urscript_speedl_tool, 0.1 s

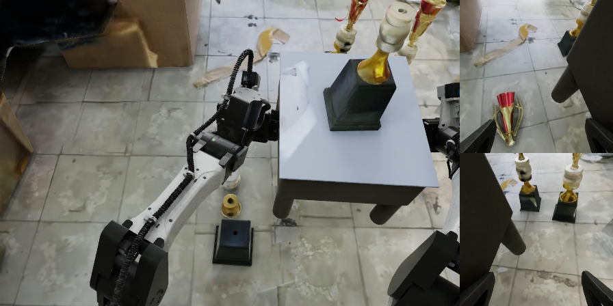R 431 673 498, -15 52 84, 99 11 10, 92. L 56 676 528, 27 53 81, 96 -11 -25, 92. Camera 910, 0 85 53, 100 0 0

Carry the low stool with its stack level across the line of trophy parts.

speedl(in_tool([-0.098, 0.087, 0.047, 0.00, 0.00, 0.04]), a=5) # right
rq_move(0) # right
speedl(in_tool([-0.084, 0.047, 0.076, 0.00, 0.00, 0.00]), a=5) # left
rq_move(0) # left
